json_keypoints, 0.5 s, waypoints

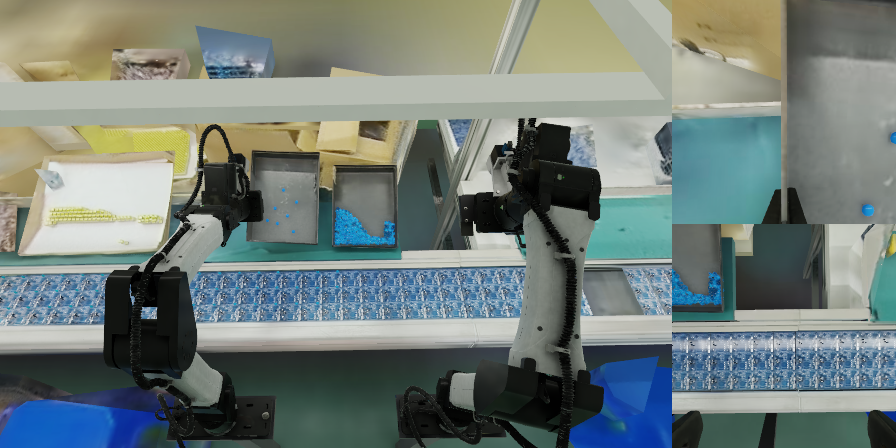R 273 -281 284, 44 -1 -90, -1 -100 1, 94. L 443 197 130, 71 -12 -69, -6 -99 10, 2. Camera -134 -6 866, 57 0 -82, -1 -100 -1
{"right": {"points": [220.2, -279.7, 391.8, 273.1, -224.0, 283.5, 272.4, -338.0, 284.4]}, "left": {"points": [357.3, 211.1, 212.7, 442.2, 186.1, 130.9, 443.6, 208.0, 128.7]}}

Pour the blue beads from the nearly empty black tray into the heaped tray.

{"left": {"points": [351.0, 210.6, 210.8, 434.3, 184.4, 127.9, 435.7, 204.2, 125.5]}}
